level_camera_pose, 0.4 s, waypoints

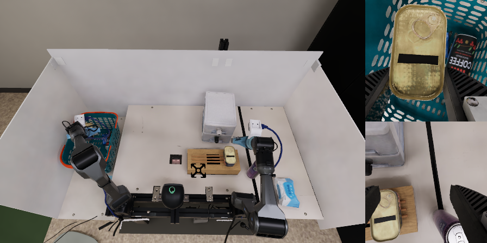R 317 812 436, 11 85 52, 99 -4 -14, 89. L -551 953 553, -24 89 39, 94 12 32, 56. Camera 1178, 0 83 56, 100 0 0
R579703359511585552599496486089 L362738388476589539594512532056

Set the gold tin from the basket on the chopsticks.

R594694365519582554597492478090 L384725380475589538594513531015
